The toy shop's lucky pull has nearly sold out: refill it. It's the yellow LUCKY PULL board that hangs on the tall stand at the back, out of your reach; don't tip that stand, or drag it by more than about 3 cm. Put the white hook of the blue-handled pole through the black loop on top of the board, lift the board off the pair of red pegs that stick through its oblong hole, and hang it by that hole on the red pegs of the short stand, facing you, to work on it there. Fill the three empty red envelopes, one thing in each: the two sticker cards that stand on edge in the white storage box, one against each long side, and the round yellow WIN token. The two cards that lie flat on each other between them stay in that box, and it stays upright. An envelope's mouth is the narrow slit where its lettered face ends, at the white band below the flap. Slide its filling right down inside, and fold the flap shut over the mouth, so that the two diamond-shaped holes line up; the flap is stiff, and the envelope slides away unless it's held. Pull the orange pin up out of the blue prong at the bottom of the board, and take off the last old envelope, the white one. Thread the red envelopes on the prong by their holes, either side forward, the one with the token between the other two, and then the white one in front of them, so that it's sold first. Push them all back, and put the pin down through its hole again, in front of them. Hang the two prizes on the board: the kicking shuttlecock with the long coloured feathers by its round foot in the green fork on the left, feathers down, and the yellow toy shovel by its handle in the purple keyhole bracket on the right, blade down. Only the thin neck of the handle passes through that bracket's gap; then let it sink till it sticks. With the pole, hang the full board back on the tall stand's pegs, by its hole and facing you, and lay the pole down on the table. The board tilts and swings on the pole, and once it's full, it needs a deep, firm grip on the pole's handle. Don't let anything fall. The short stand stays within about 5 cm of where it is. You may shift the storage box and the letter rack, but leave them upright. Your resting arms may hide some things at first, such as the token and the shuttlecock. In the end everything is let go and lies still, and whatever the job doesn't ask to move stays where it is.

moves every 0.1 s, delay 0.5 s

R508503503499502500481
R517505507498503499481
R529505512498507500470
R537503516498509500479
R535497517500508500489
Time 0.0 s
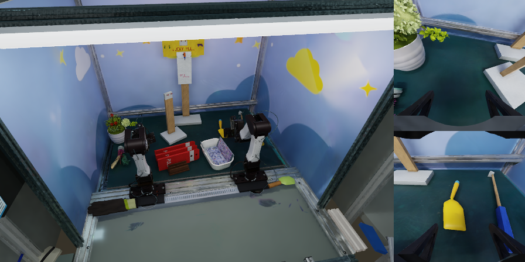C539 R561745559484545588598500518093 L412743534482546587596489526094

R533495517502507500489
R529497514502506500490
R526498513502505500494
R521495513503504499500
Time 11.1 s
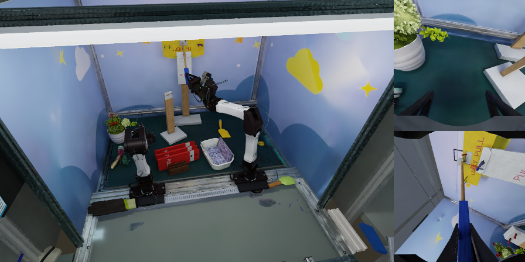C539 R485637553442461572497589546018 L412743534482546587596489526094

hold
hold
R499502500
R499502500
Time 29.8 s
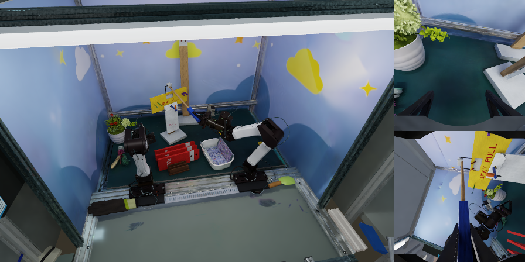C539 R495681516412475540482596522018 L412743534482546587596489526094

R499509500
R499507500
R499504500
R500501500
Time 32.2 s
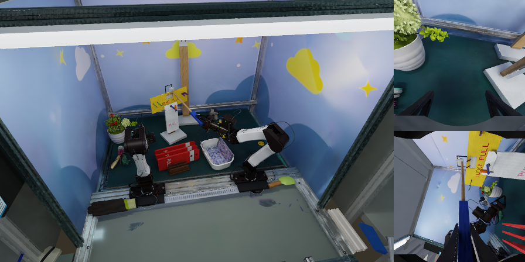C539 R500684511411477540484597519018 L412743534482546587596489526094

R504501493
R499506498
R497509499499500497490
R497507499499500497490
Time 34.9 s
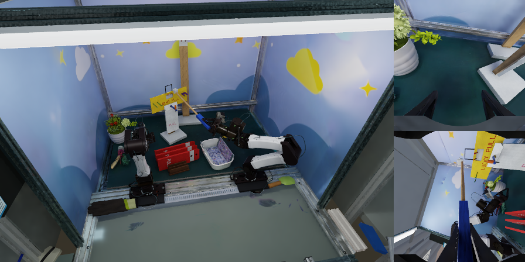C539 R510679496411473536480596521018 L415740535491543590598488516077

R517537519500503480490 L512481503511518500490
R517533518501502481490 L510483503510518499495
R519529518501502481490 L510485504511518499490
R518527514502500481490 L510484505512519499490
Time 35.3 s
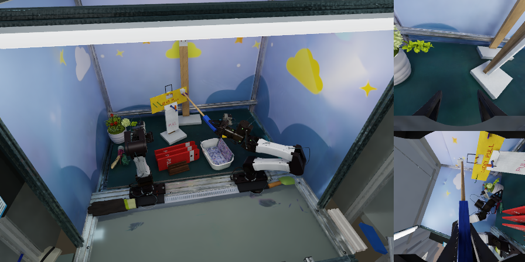C539 R517680493412474540482596524018 L417737535502539592599486503064

R517522512502499483490 L510483505512518500494
R519520515503500483490 L510482506513519500489
R518520515504500483490 L511482506514519500490
R517517515504500484490 L511485506514518500495
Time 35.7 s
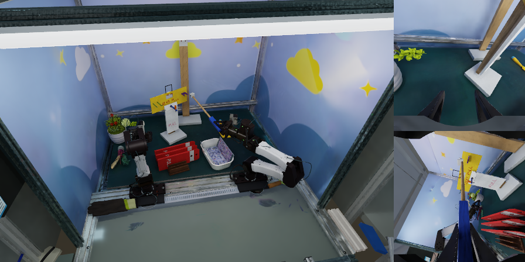C539 R526689504416490553503597524018 L419734535516532593598485489055

R518517516505501483490 L513486506514519500491
R519516518505501483490 L513485507515520501491
R519514518506502484490 L512485507515519501495
R520515520506502484490 L515487507515519501500
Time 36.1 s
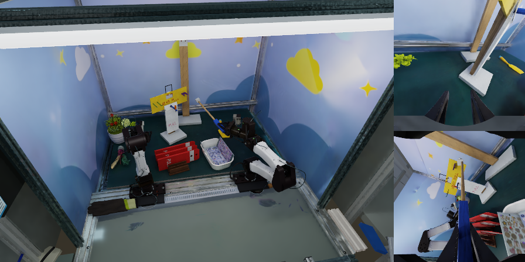C539 R534699512420507559525594523018 L420732536532524592594483472038

R521514521506503483490 L518490507515520501500
R521511521506503484490 L519491507513519501500
R522511523507504483490 L521496511511519501500
R524512526507505482490 L526500514510519501500
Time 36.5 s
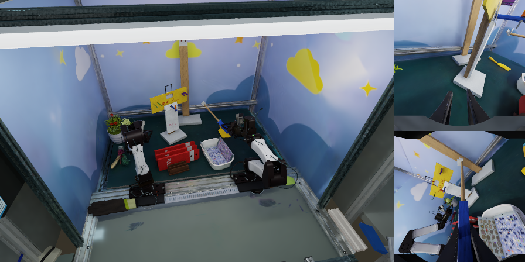C539 R541707519426520564542588521018 L423732539546514587588485456027

R524511525507505483490 L526505515508517501500
R526510528508506483490 L526509515505515502500
R528508531510507482490 L525508515504513502500
R527505530511506483490 L523507515503512503500
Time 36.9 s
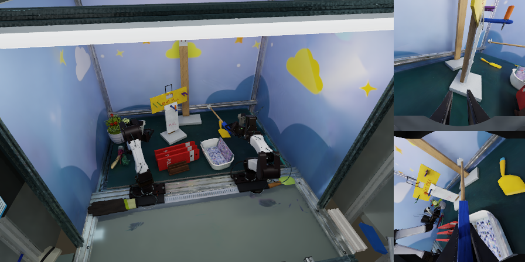C539 R548715526433530568557580520018 L426732542560505580580490441027

R528504532511507482490 L520507513503509502500
R530505534511508482490 L518506512502508502500
R528504533510507483490 L515506510501506501500
R530504534511508482490 L511505507500505501500
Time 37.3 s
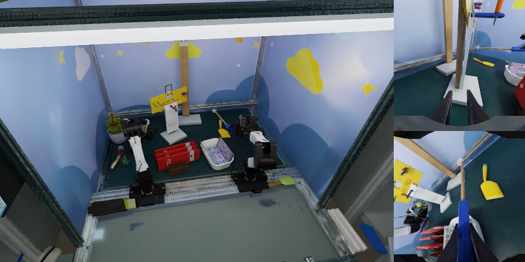C539 R555724533443542571570569515018 L433734548571500570570496429027

R531503536511508481490 L506506503499503501500
R530501535511508483490 L503507500
R532502536511509482490 L503507500
R533502537512509482490 L503506500
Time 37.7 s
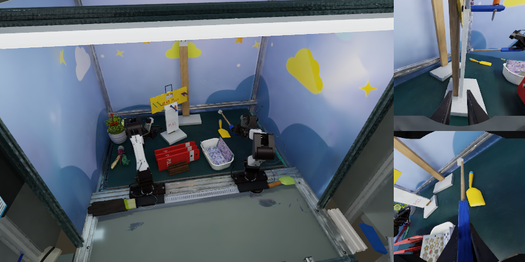C539 R563731541455549575582556513018 L439734553577499564564501423027

R532500536512508483490 L503506500
R533500537512509482490 L502505500
R534499539512509481490 L502504500
R532498537512509482490 L501503500
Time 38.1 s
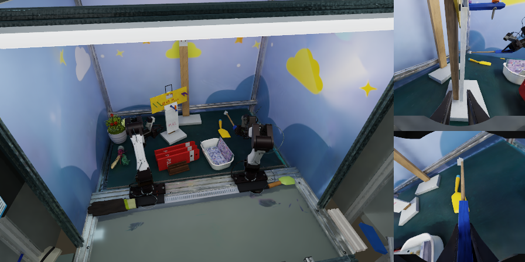C539 R569738548467553578590542509018 L441734554578499562562503422027

R532501537511509483490
R532503535511509483490
R526498529510507487490
R520501520510506491490
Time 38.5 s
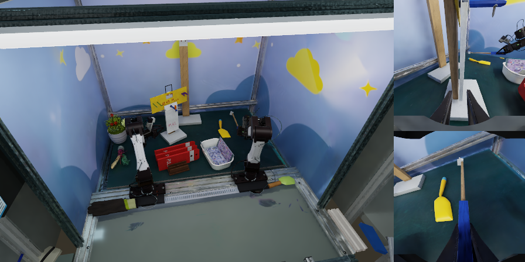C539 R578746557483555582597524504018 L441735554579500562561502421027

R514502514509504495490
R510507511508503497490
R508505507506502499490
R506503505505502500490
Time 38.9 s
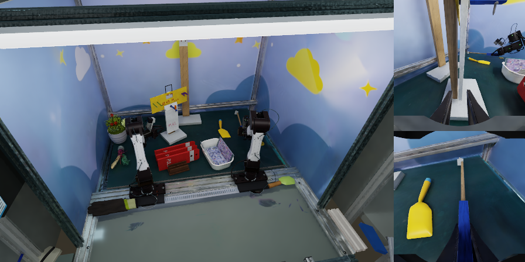C539 R584751564495554584600509500018 L441736554579500561561501421027

R506503503505502500490
R505506501504502501490
R505509500502502501490
R505505500
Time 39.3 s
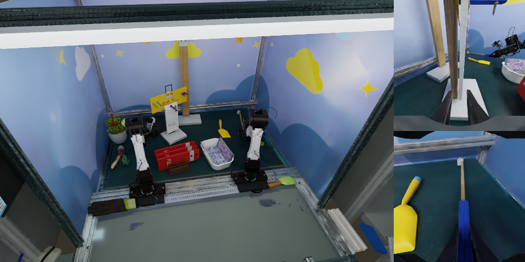C539 R587757569502551586600502497018 L441736554579500561561501421027

R505504501503502501490
R505505500503502501490
R505507500
R504505499
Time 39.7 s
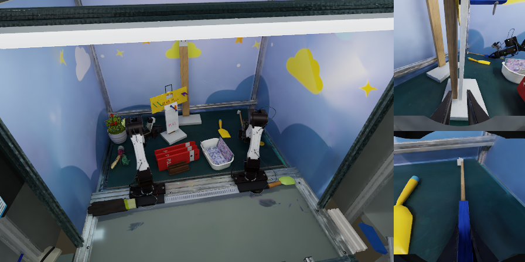C539 R588759569502549587600501497018 L441736554579500561561501421027

R504503498
R504502498
R504502498
R504502498
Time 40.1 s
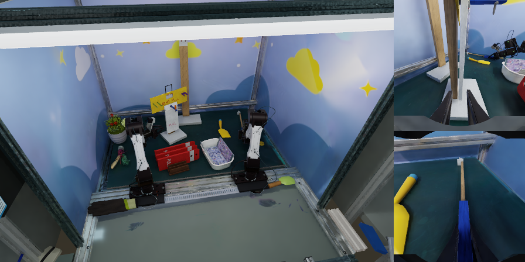C539 R588761570502548588600501497018 L441736554579500561561501421027

R504502498
R504501498
R503501499
hold
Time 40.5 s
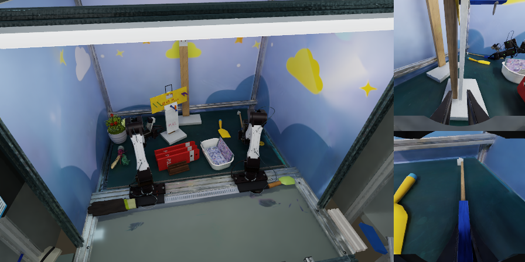C539 R588762570503547588600501497018 L441736554579500561561501421027

hold
hold
hold
R500500500499500500523
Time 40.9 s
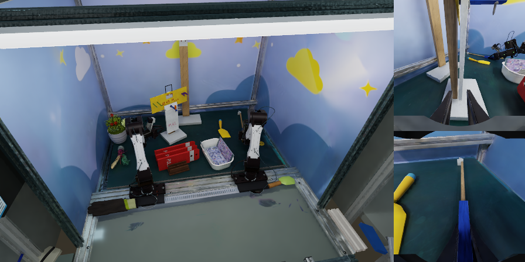C539 R589762570503547588600501496018 L441736554579500561561501421027

R500500500499500500523
R500500500500500500520
hold
hold
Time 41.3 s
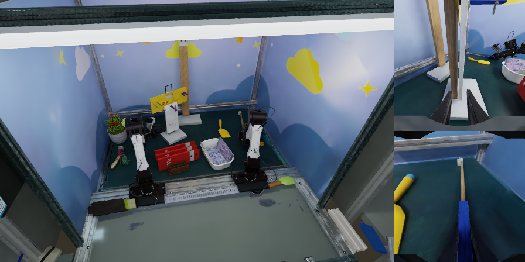C539 R589762570504546588600501495018 L441736554579500561561501421027

hold
R498498494495499501500
R497496488491499501500
R495471489495498502500
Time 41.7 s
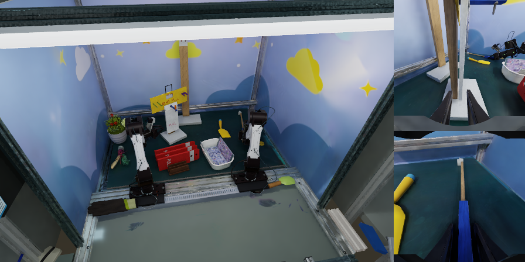C539 R589762570504546589600502495040 L441735554579500561561501421027

R494449492501499502500
R482455491503496502500
R469471489501492503500
R460490486498490503500
R454495485497489503496
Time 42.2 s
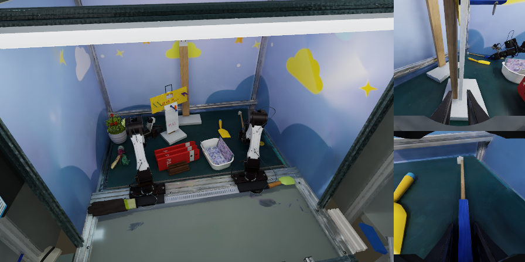C539 R589760568503549587600502495040 L441735554579500561561501421027

R455489486500489503500
R459484489502490502500
R461482490503491502500
R460482491503490502500
